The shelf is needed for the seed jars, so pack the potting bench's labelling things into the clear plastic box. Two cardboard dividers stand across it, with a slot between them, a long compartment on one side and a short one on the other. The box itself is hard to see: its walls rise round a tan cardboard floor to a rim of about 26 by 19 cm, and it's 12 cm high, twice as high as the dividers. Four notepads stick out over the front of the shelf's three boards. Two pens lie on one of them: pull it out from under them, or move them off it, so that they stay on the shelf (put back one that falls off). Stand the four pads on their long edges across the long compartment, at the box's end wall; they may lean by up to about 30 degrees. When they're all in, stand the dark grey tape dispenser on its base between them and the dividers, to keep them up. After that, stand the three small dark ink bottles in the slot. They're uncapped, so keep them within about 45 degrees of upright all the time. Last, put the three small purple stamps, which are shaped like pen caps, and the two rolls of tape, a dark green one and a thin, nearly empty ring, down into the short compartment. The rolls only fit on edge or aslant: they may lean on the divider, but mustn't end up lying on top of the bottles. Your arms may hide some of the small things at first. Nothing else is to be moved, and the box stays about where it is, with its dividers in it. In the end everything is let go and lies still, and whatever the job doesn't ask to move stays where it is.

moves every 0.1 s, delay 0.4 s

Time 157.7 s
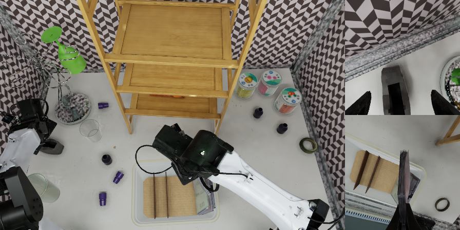C562 R514677299501598518589491545007 L371716340453585523536495593082

R498526494481517509500 L500504492496498498500
R496524496484513508500 L500503494496498499500
R495520496487510507500 L499502496
R495516496490507506500 L499501497
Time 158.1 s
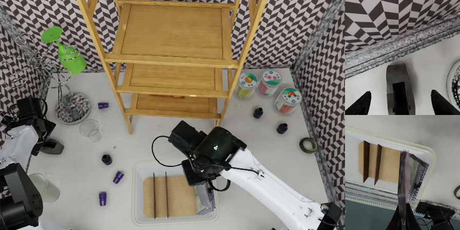C562 R518683295494600500596506526007 L372717338455587519534498594082

R495513496491506505500
R496511495492505504500
R497510495493505503500
R498510495493504502500
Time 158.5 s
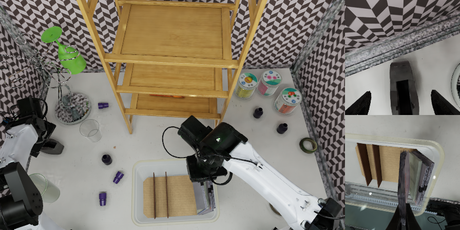C562 R518690296487599491598514514007 L373718336456588515533500594082

R499510495493504502500
R499509495493504502500
R499507495493503501500
R499504494494502501500
